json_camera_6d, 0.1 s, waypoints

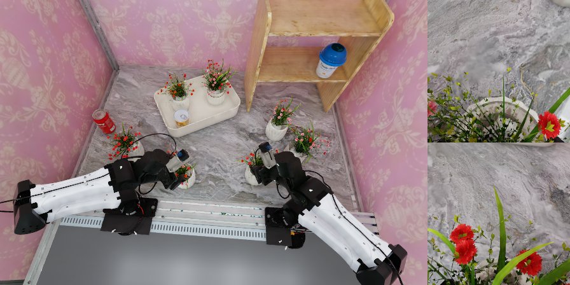R 169 76 862, -44 -28 86, 84 -48 27, 66. L -118 105 861, 60 2 80, 51 76 -40, 68. Camera 902, 1 -49 -87
{"right": {"position": [0.169, 0.076, 0.862], "rotation": [-0.335, -0.832, -0.442, 0.835, -0.480, 0.270], "gripper": 0.066}, "left": {"position": [-0.118, 0.105, 0.861], "rotation": [0.616, -0.647, -0.450, 0.510, 0.763, -0.398], "gripper": 0.068}}

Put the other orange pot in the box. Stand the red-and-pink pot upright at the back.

{"right": {"position": [0.170, 0.083, 0.871], "rotation": [-0.355, -0.841, -0.409, 0.830, -0.484, 0.275], "gripper": 0.066}, "left": {"position": [-0.108, 0.100, 0.852], "rotation": [0.580, -0.643, -0.500, 0.487, 0.766, -0.420], "gripper": 0.068}}
